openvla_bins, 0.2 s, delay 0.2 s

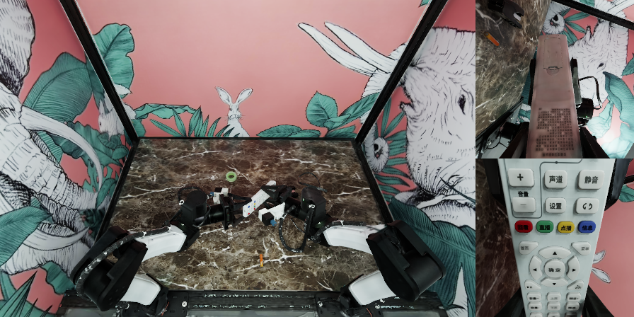R 95 128 853, -79 -30 53, -1 -87 -50, 49. L 32 160 795, 94 -15 29, 2 -86 -51, 48. Camera 903, 0 -63 -77

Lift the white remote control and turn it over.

128 128 128 128 128 128 38 128 128 128 128 128 128 12
